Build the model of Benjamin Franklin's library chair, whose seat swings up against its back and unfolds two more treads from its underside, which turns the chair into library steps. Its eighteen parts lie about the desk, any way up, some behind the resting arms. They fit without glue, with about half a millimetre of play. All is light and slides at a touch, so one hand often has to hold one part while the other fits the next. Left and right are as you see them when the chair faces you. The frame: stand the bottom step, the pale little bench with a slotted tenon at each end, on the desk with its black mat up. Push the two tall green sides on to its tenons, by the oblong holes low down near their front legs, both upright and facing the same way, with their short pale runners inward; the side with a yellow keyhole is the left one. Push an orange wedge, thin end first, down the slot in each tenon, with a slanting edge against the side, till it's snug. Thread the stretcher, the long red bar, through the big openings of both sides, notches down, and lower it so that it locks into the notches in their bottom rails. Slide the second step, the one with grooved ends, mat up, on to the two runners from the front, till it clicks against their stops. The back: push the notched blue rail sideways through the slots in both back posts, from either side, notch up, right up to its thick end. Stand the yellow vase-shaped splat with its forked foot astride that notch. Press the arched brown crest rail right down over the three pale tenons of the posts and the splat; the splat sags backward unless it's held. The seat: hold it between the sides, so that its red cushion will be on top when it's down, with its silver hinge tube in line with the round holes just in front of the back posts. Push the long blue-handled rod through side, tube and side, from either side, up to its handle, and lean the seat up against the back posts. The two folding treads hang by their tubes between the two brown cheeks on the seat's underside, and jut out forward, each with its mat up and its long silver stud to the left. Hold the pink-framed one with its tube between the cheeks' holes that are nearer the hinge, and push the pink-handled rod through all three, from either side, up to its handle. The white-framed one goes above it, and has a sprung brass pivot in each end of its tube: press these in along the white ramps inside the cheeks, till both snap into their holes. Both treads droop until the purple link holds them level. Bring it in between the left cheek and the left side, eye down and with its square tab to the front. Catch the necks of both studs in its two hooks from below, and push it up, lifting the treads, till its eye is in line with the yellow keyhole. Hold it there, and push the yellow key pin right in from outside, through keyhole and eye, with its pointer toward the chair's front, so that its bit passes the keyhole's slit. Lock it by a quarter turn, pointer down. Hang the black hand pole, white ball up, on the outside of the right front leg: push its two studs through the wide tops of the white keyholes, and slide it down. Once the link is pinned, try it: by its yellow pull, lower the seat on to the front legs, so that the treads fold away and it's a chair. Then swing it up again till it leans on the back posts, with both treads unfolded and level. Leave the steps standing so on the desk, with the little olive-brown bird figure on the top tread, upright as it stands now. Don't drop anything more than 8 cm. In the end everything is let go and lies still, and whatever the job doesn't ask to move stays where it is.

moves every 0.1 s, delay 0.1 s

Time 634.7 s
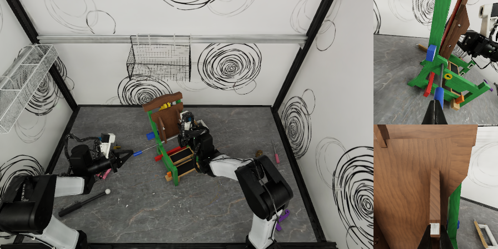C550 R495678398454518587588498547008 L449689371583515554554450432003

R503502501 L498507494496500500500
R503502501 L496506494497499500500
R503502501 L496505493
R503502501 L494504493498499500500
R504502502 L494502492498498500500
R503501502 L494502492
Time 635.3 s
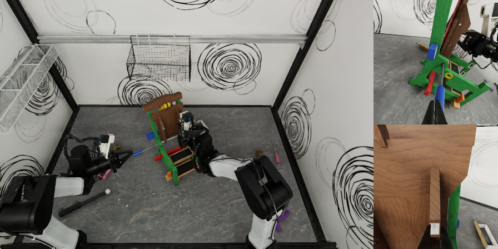C550 R495678397455518587589498546008 L449690370582516555554449433003

R503501501 L494499492
R502500501 L493499493500498500500
R502500501 L493500492
R502500501 L494500491500498499500
R502500501 L493499492
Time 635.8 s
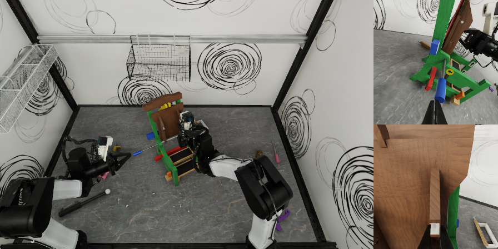C550 R496678397455518587589499546008 L447691368581517556556448435003

R502500501 L494499492500498499500
R502500501 L495497493
R502500501 L496497492
L496498493501499499500
L498496495
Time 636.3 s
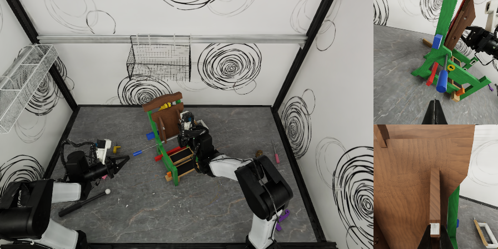C550 R496678397455518587589499546008 L445693366580518557557446438003

L500494497
L501493499502501500500
L503493500
L503493500
L501493500
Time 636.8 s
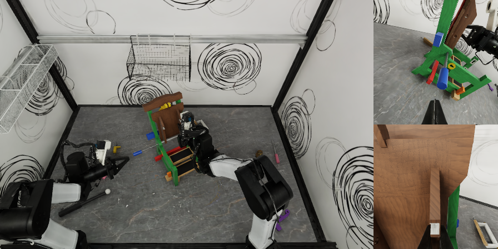C550 R496678397455518587589499546008 L445694366580519557557446438003

L500493501
L500493501
L500493501
L500493501
L500493501
L500493501
L500494501
L500496501
hold
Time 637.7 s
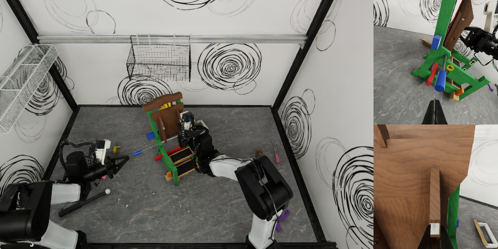C550 R496678397455518587589499546008 L445692366580518558557447437003

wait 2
L502500500
R500499500 L503500501500501499500
L504500501
L504500502500502499500
L504500503
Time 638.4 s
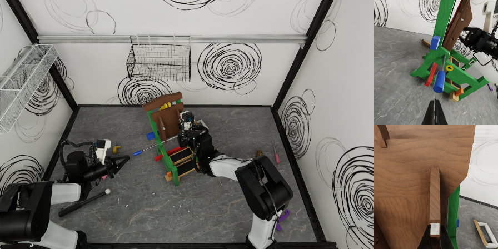C550 R496678398455519587589499546008 L446692366580518557557447437003

L504501503
L505503502499502500500
L505505501
L505505502499502499500
L504507502
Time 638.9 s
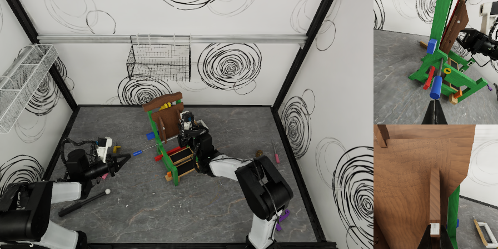C550 R496678398455519587589499546008 L447690367581517556555448435003

L504507502498502499500
L505504502
L505502502
L505503502499502500500
L503504502
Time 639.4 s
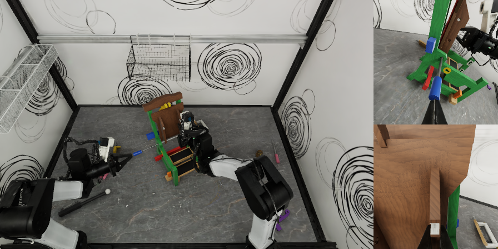C550 R496678397455519587589499546008 L449691367582517554554448434003

L502505502
L502507500
L502508499
L501508499497501500500
L501508500
L501508500
L501508500
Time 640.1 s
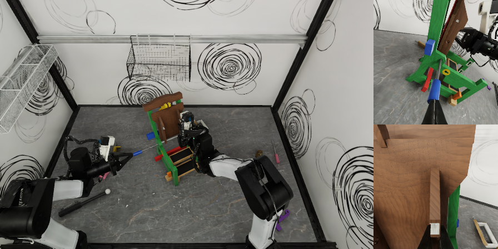C550 R496678397455519587589498546008 L449690368583517554554448433003

L501508499
L501508499
L501508499
L501508499
L501508499
L501508499
L501508499
L501506499
L501504499
hold
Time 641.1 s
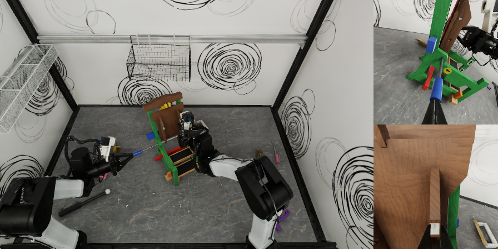C550 R496678397455519587589498546008 L449692368583518554554447434003

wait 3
R500499500 L502500500
R500498500 L502500501
L503500502500501500500
L503499503
L503498503501501500500
L504498503
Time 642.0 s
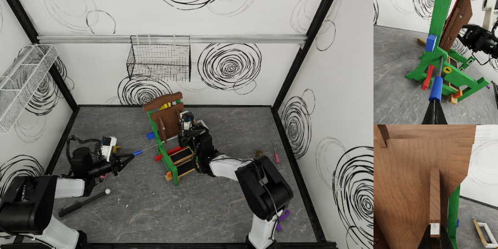C550 R496678397455519587589498546008 L450692368583518552553447434003

L503499503501501500500
L504498503
L504498503501501500500
L504497504
L503497504501501500500
